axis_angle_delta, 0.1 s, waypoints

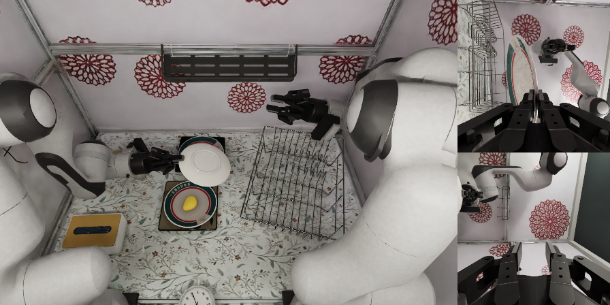R 486 -196 392, 0 98 22, -8 -22 97, 32. L 417 108 214, 0 -99 15, 0 15 99, 4. Camera -130 -54 903, 64 0 -77, -1 -100 0

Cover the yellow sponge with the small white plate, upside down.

right position: 0.0 0.1 -0.1; rotation: -0.44 0.69 0.58 0.5
left position: -3.1 1.5 -3.1; rotation: 1.00 -0.01 0.02 9.1; gripper: 0.0
